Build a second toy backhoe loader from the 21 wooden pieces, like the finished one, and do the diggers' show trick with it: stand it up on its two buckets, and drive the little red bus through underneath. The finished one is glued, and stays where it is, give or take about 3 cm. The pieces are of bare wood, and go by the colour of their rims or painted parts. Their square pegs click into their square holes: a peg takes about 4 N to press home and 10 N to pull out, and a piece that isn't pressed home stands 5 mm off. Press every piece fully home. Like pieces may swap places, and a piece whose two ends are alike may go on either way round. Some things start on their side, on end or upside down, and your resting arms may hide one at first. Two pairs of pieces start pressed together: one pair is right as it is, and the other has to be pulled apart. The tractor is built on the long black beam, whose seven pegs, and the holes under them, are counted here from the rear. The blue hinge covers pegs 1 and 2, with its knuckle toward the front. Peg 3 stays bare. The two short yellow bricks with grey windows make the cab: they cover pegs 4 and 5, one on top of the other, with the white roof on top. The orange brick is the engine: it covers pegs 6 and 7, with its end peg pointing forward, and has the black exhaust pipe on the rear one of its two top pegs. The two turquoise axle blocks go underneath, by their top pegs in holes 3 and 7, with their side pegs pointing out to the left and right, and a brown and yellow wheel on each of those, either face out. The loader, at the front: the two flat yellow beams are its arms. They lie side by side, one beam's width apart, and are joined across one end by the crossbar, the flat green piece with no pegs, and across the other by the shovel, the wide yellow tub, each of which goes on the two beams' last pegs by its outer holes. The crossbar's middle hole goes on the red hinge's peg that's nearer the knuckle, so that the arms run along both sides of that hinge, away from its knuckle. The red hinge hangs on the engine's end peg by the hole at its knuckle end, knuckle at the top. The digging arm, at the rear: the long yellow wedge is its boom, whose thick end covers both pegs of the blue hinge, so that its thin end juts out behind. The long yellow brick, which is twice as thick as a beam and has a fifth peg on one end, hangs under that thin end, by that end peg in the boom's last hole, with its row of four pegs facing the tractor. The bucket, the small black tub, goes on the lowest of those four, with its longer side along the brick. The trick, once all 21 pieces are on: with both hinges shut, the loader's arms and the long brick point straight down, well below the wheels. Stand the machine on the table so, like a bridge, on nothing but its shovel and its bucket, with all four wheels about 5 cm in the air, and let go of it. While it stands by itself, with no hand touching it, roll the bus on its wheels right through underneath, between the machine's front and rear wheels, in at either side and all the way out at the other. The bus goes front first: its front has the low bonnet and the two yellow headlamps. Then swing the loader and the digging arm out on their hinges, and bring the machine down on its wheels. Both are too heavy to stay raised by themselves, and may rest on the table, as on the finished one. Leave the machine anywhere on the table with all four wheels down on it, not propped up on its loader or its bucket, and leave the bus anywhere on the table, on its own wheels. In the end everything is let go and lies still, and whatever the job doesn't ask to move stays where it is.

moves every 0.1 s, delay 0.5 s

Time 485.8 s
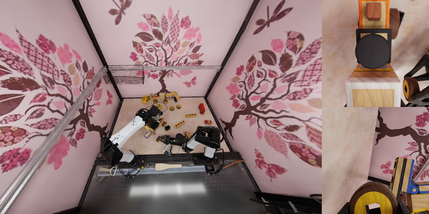C551 R494699318405517526479404483051 L487676340525594523573497432031

R500488497501499505490 L497504494497501502490
R499488496501499505490 L498502496
R499488496501499505490 L499501498
R500489497501499505490
R500490497501499504490
R500491497501499504490
R500492497501499503490
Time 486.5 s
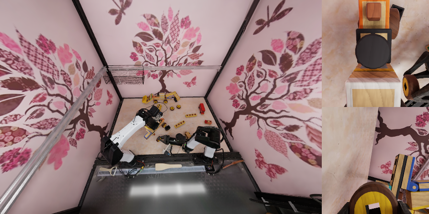C551 R494699318405516526479404483051 L487676339523595520573497432031

R500492497501499504490
R500492497501499503490
R500492497501499503490
R500493497500499503490
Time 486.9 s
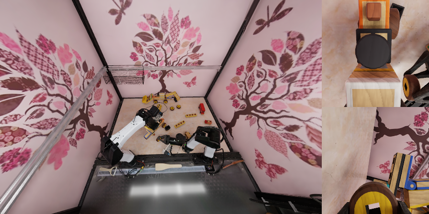C551 R493698318405515526480404483051 L486677339523595520573497432031

R500493497500499503490
R500493497500499503490
R500493497500499503490
R500493497500499503490
R500493497500499503490
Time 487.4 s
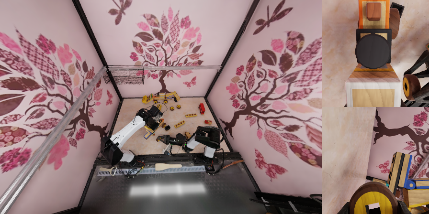C551 R493698318404515526480403483051 L486677339523595520573497431031

R500494497
R501495497
R501497498
R501499498
R501499498
R501499498
R501499498
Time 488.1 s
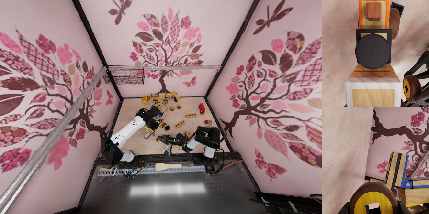C551 R493697318404513525483403482051 L486677339523595520573497431031

R501500498
R499499500
R496499502
R491499507501501501490
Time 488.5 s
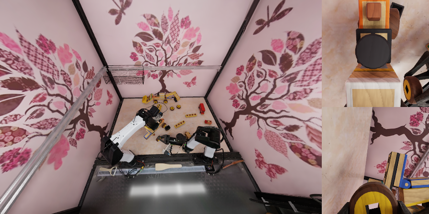C551 R493696318404512525483403482051 L486677339523595520573497431031

R487499511
R487503512
R490505511
R493506509
R495507509
R496509508499501497490
R496511507499501496490
R498511506499501496490
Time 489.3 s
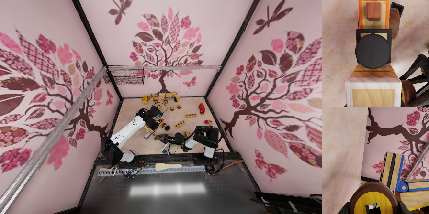C551 R489695319404509525486403481051 L486677339523595520573497431031

R499511505499501496490
R500511505499501496490
R500511505499501496490
R500511505499501496490
